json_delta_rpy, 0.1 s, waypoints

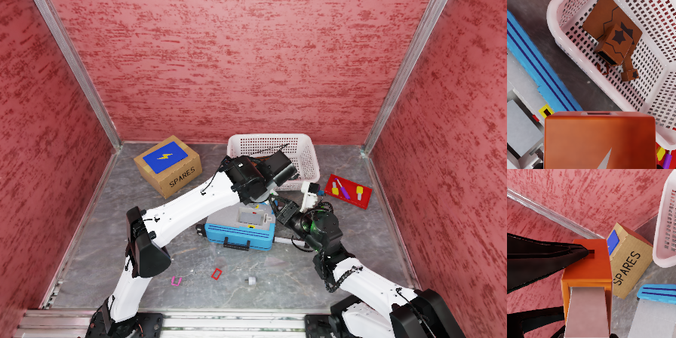R 294 -109 233, 74 67 0, 33 -36 -87, 20. L 337 -59 246, 65 0 -76, 59 -63 50, 57. Camera -135 -45 882, 64 -1 -77, 1 -100 1

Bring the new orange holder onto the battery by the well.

{"right": {"position": {"x": 0.8, "y": -1.0, "z": -2.5}, "rotation": {"roll": -0.6, "pitch": 0.4, "yaw": -0.9}, "grip": 0.19}, "left": {"position": {"x": 0.8, "y": -2.0, "z": -3.1}, "rotation": {"roll": 0.8, "pitch": -0.3, "yaw": 0.7}, "grip": 0.49}}
